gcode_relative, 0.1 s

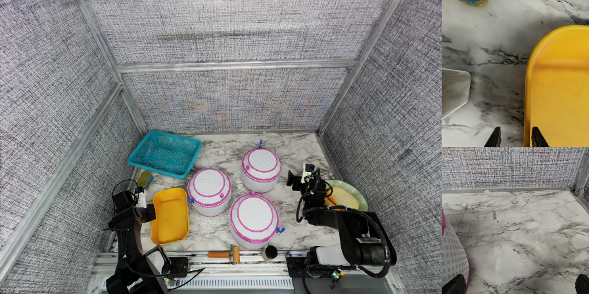R 381 -322 118, 96 -6 -27, -6 -100 1, 91. L 208 396 72, 47 2 -88, 22 -97 9, 25. Camera -104 47 903, 64 2 -77, 0 -100 -2

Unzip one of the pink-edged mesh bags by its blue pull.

T2 G91 G1 X-0.9 Y-0.3 Z1.7 A-0.2 B0.3 C0.0 S25.8
